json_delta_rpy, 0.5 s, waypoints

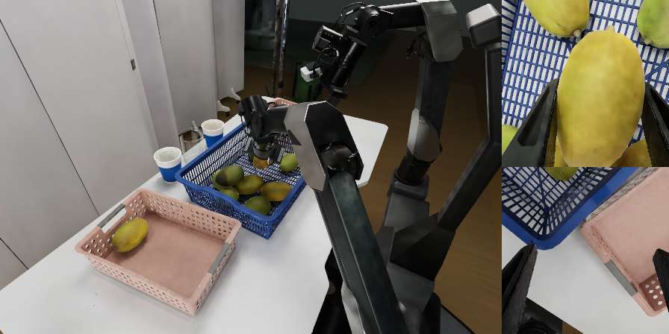R 313 -198 202, 31 14 -94, 66 -74 11, 81. L 407 -34 87, 25 -55 -79, -97 -21 -15, 56. Camera 117 553 561, 39 -68 -62, -87 -50 0

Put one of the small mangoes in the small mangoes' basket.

{"right": {"position": {"x": 37.6, "y": 84.9, "z": -42.2}, "rotation": {"roll": -3.4, "pitch": 5.0, "yaw": 14.4}, "grip": 0.84}, "left": {"position": {"x": -12.1, "y": 96.2, "z": 86.6}, "rotation": {"roll": -3.7, "pitch": -7.7, "yaw": 21.0}, "grip": 0.48}}
